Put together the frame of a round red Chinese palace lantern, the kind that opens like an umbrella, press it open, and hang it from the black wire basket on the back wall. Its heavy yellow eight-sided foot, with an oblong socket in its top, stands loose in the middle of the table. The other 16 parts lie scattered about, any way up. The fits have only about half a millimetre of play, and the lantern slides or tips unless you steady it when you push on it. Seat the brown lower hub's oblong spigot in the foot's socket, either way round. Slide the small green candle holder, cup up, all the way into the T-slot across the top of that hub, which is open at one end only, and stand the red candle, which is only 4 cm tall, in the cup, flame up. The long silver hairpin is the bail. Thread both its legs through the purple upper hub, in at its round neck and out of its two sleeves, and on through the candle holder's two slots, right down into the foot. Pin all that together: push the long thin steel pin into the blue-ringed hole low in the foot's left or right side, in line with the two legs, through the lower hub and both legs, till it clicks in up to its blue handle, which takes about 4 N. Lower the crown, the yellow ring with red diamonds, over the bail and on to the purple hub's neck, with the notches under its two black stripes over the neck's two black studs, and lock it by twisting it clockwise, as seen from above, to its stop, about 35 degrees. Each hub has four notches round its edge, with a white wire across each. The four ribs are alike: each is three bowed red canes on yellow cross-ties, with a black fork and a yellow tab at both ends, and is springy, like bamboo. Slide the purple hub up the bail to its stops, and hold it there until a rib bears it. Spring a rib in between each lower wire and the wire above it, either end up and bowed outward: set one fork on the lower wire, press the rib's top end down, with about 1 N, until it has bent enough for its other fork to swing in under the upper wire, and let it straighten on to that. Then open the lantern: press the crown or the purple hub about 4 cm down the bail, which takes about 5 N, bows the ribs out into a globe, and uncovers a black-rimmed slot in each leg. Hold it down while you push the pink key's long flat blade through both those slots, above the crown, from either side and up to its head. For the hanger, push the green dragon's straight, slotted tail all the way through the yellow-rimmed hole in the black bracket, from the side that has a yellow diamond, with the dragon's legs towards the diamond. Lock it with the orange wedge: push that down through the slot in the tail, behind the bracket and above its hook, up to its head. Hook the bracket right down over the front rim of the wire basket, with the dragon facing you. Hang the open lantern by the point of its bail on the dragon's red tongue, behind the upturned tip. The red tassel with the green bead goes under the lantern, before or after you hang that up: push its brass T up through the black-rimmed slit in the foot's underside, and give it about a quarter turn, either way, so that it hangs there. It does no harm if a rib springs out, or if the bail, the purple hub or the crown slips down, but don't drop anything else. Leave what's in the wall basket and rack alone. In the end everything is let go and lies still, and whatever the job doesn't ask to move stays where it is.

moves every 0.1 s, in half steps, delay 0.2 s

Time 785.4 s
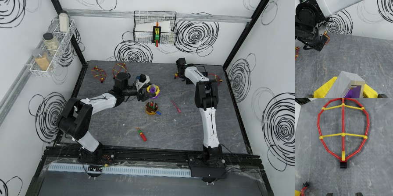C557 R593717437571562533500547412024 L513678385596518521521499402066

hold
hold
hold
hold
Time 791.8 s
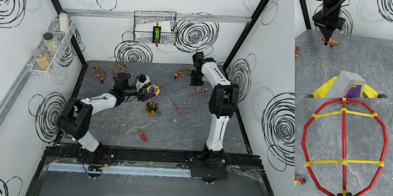C557 R578704414504597524497524403004 L513679385596519520521499402066

R413408419495478554496
R414406417497478555496
R415404416497478555496
R414406415496478556496
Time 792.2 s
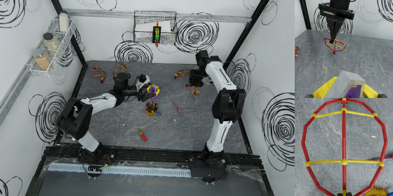C557 R567694404478596519500520402004 L513679385596519520521499402066

R414406415496476556496
R417412417497478555496
R420416420496478552496
R438428437499484540496
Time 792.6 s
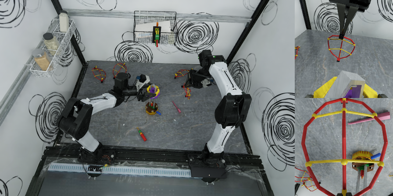C557 R557684394454588513504516401004 L513679385596519520521499402066

R454438454502488530496
R467452467503490520496
R475458474504492513496
R480462478506494510496
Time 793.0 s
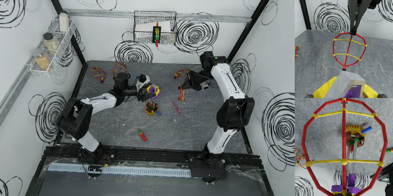C557 R552680388442581508506514401004 L513679385596519520521499402066

R482464482507494508496
R481464484507494508496
R481464484507494508496
R485468485508496506496
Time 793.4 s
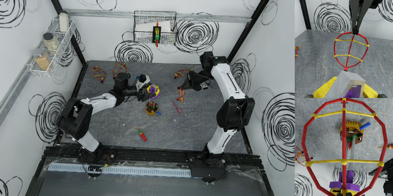C557 R551679387441580507507514401004 L513679385596519520521499402066

R491476491506498505496
R496488498
hold
R500504504
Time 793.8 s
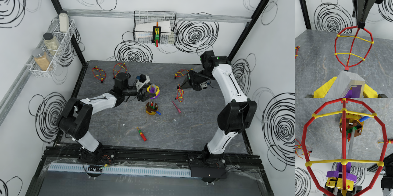C557 R549674384438578509508517402004 L513679385596519520521499402066

R502504505
R502504505
R502504505
R502504505
R502504505
R500504504
R501504503
R501504503
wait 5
